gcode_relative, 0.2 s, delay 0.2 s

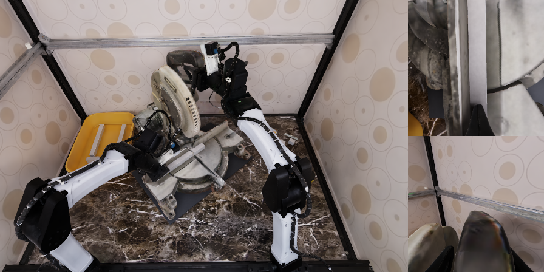R 542 -37 449, 75 66 7, 66 -75 -3, 57. L 340 98 124, 34 -23 -91, -77 -62 -13, 0. Camera -129 -65 882, 64 0 -77, -1 -100 -1

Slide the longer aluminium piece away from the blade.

T1 G91 G1 X-4.9 Y-4.4 Z-0.4 A-0.2 B-0.1 C0.0 S57.9
T2 G91 G1 X-0.6 Y0.6 Z0.0
